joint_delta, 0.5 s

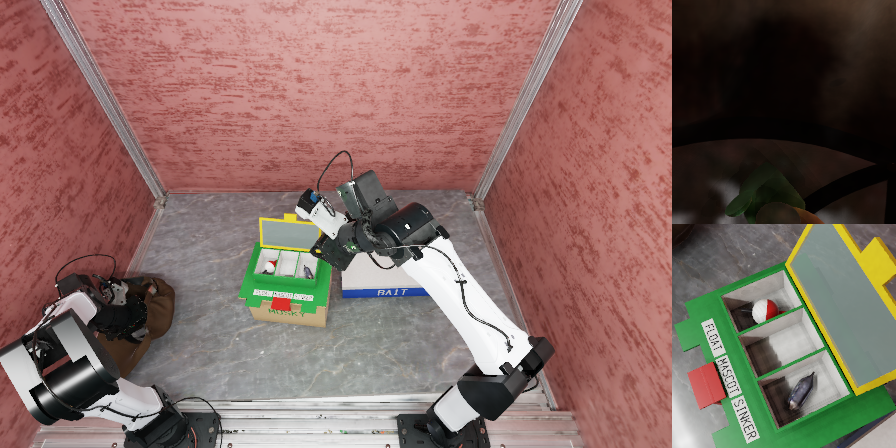R joints 38 90 109 -67 -16 -15, 277 -27 340, 34 60 -72, 87 -50 -1, 28. L joints 43 88 48 -40 21 7, 249 442 40, 36 -16 -92, 48 -81 33, 41. Camera -117 -56 892, 63 0 -77, 0 -100 1

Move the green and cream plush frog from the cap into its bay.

R500500500500500500499 L498510488525499498499
